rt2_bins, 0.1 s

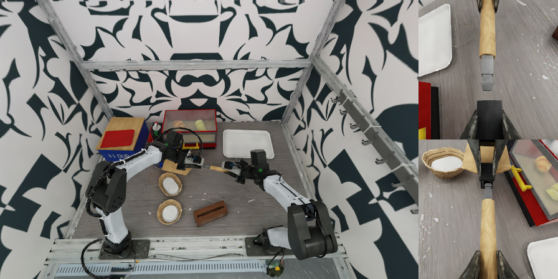R 301 -142 123, 40 74 -54, 91 -25 33, 19. L 342 5 113, 4 -72 -69, -92 25 -31, 24. Camera -120 -47 884, 63 -1 -78, -2 -100 0

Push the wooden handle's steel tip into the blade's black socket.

0 128 128 128 128 128 128 255 128 128 128 129 127 128 255
